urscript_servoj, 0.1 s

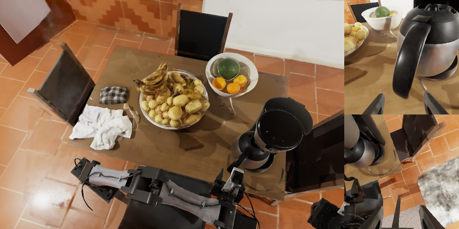R joints -13 77 100 -84 -6 -11, 278 -353 314, 48 1 -88, 0 -100 -1, 52. L joints -73 145 122 -61 -68 -81, 297 -124 98, 90 22 -36, 22 -97 -5, 56. Camera 21 -54 934, 38 26 -89, 57 -82 0
servoj([-0.2283, 1.3379, 1.7415, -1.4702, -0.1017, -0.1954]) # right
rq_move(112) # right
servoj([-1.2755, 2.5280, 2.1369, -1.0686, -1.1861, -1.4083]) # left
rq_move(101) # left

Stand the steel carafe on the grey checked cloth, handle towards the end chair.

rq_move(110) # right
servoj([-1.2490, 2.5257, 2.1152, -1.0437, -1.1825, -1.3643]) # left
rq_move(100) # left
